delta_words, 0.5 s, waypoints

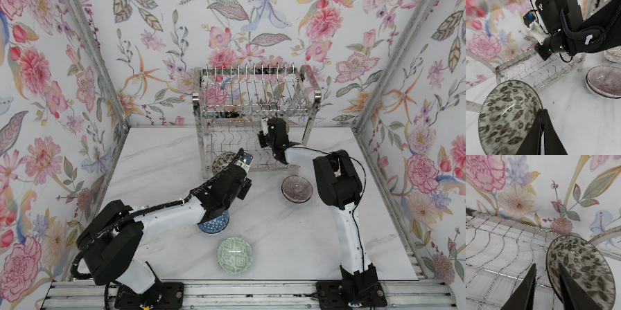R 147 762 786, -14 42 90, 95 -21 24, 32. L 32 693 504, 33 46 83, 87 20 -46, 5. Camera 870, 0 76 65, 100 0 0

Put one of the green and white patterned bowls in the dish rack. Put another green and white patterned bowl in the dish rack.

R up 35 near 33 tipnear 1 open 1 L up 5 away 74 tipaway 9 ccw 2 tipright 4 close 5
